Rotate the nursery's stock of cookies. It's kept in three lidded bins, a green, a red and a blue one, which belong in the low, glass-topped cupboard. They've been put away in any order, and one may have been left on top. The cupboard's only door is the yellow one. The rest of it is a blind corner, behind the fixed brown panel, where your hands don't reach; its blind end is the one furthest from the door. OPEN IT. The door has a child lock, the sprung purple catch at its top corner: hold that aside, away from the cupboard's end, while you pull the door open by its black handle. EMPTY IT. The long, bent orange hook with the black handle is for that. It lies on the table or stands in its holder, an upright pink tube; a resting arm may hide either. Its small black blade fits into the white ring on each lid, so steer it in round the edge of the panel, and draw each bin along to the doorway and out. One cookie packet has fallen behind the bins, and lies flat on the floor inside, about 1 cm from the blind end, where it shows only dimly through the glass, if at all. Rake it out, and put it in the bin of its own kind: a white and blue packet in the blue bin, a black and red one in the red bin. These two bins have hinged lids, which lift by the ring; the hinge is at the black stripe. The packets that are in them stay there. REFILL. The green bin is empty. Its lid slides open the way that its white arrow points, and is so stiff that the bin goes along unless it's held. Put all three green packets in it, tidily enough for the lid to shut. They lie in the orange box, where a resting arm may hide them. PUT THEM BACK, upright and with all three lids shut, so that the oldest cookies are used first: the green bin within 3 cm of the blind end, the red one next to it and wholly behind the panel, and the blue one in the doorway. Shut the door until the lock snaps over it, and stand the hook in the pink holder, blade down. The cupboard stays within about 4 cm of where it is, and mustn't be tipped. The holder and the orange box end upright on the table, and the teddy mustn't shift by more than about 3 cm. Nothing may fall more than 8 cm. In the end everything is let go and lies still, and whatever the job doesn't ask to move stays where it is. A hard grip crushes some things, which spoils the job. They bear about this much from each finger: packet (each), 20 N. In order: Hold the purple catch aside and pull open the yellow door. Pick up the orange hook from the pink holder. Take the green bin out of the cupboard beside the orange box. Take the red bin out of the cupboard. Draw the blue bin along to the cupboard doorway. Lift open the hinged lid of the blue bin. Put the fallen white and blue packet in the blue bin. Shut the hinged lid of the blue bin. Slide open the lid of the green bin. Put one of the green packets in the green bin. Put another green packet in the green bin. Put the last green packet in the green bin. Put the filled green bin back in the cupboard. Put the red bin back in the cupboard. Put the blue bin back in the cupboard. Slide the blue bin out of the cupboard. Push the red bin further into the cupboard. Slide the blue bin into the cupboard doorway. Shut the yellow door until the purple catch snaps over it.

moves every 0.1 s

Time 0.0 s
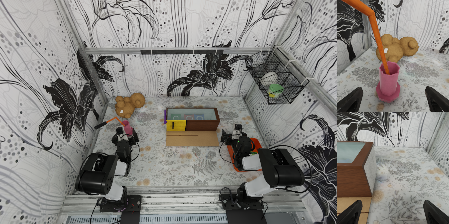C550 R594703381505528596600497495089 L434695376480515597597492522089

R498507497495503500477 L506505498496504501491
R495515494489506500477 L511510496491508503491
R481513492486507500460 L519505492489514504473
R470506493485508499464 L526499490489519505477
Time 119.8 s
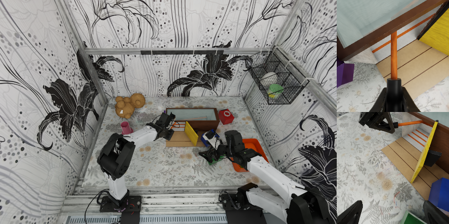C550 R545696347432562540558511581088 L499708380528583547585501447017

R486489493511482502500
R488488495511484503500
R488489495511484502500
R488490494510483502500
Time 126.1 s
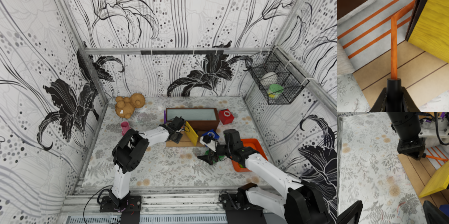C550 R540694343422556528534500594088 L510717380521587545585507447017

L502501502
L502500501
L501500502
L501500502
L499501502502501499490
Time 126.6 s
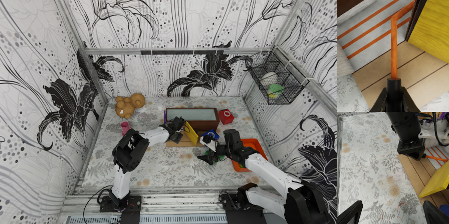C550 R540694343422556528534500594088 L511718380521586546585507447017

L497502502
L492502501502499498490
L487501498
L480499494500497499490
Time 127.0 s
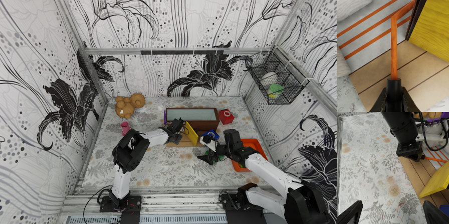C550 R540694343422556528534500594088 L510720380523585548585506448017

L473496491499496500490
L470493489499495501490
L470492489500495500490
L471492489500494500490
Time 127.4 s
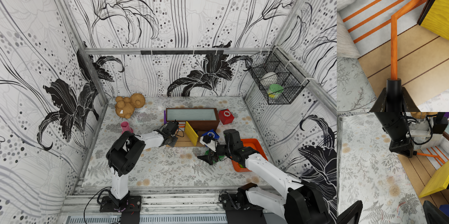C550 R540694343422556528534500594088 L502721376521586547587506451017

L471492490500494500490
L472492491501493499490
L472492491501492499490
L472493490501491498490
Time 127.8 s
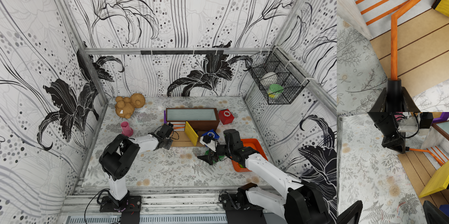C550 R540694343422556528534500594088 L494721372518586548589506455017

L472493490502491498490
L472493489502491499490
L473493489502491499490
L480492494502492499490
